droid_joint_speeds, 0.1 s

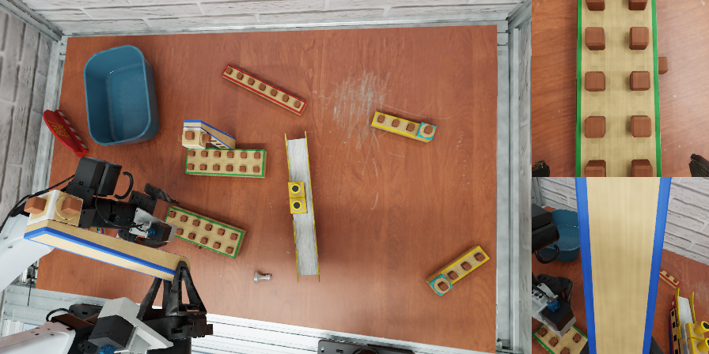R joints 81 82 65 -25 60 26, 203 24 273, 91 23 -35, 31 -93 18, 31. L joints -13 100 57 -46 30 90, 257 155 52, -11 -49 -87, -97 23 -1, 93. Camera 318 -181 696, 9 17 -98, 7 -98 -17

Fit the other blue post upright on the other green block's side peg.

[0.00, 0.00, 0.00, 0.00, 0.00, 0.00, 1.00, -0.10, 0.12, -0.09, 0.28, 0.00, -0.10, 0.00]
